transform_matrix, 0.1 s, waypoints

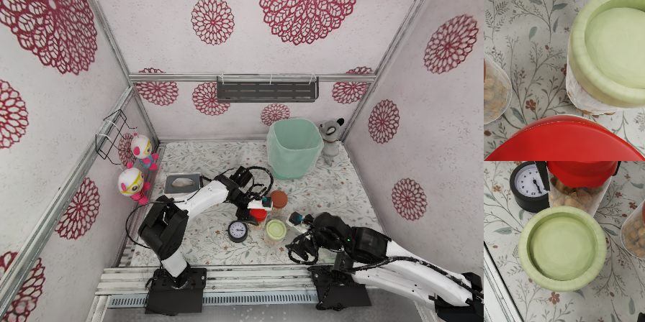R 108 -123 172, 36 57 -74, 85 -52 0, 93. L 207 0 127, -20 -62 -76, -96 29 2, 73. Camera -137 76 901, 63 -2 -78, -2 -100 1
right matrix: 0.383 0.853 0.355 0.108 0.631 -0.522 0.574 -0.123 0.675 0.004 -0.738 0.172; gripper: 0.093
left matrix: -0.205 -0.958 -0.201 0.207 -0.728 0.286 -0.623 0.000 0.654 0.018 -0.756 0.127; gripper: 0.073

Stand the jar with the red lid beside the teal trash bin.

right matrix: 0.384 0.853 0.354 0.107 0.634 -0.522 0.571 -0.123 0.672 0.005 -0.741 0.173
left matrix: -0.209 -0.958 -0.197 0.207 -0.719 0.287 -0.633 -0.002 0.663 0.009 -0.749 0.133; gripper: 0.034
